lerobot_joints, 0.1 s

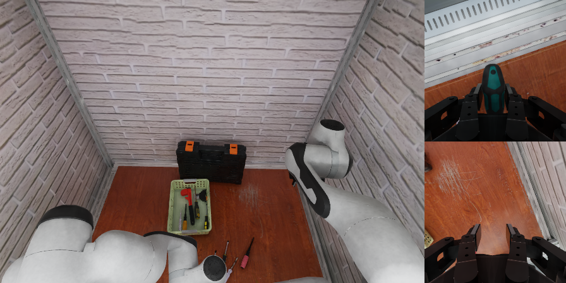R joints -34 -30 -21 -135 -11 106 -26, 390 -414 376, -1 0 -100, -42 -91 1, 36. L joints -11 -4 -6 -162 1 153 73, 69 -38 87, 0 9 -100, 32 95 8, 30. Camera -121 -52 1157, 69 0 -73, 2 -100 1
{"right_j1.pos": -34.1, "right_j2.pos": -29.7, "right_j3.pos": -21.2, "right_j4.pos": -134.8, "right_j5.pos": -11.0, "right_j6.pos": 106.3, "right_j7.pos": -26.3, "right_grip.pos": 42, "left_j1.pos": -11.0, "left_j2.pos": -4.2, "left_j3.pos": -5.7, "left_j4.pos": -161.6, "left_j5.pos": 1.4, "left_j6.pos": 152.5, "left_j7.pos": 73.2, "left_grip.pos": 35}

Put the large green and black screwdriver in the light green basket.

{"right_j1.pos": -34.1, "right_j2.pos": -29.7, "right_j3.pos": -21.2, "right_j4.pos": -134.8, "right_j5.pos": -11.0, "right_j6.pos": 106.3, "right_j7.pos": -26.3, "right_grip.pos": 42, "left_j1.pos": -7.3, "left_j2.pos": -12.4, "left_j3.pos": -2.0, "left_j4.pos": -162.8, "left_j5.pos": 0.6, "left_j6.pos": 144.5, "left_j7.pos": 78.0, "left_grip.pos": 0}
